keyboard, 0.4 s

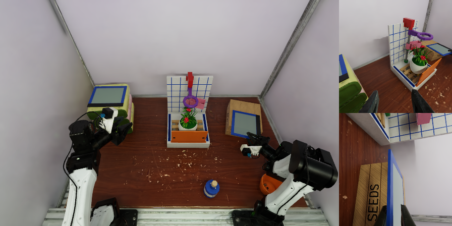R 400 779 478, -47 18 87, 7 -97 24, 16. L -189 576 423, 59 21 78, 80 0 -60, 46. Camera 883, -1 78 63, 100 1 0

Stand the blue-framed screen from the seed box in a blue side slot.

R> r16 w1 i1 l1 x16
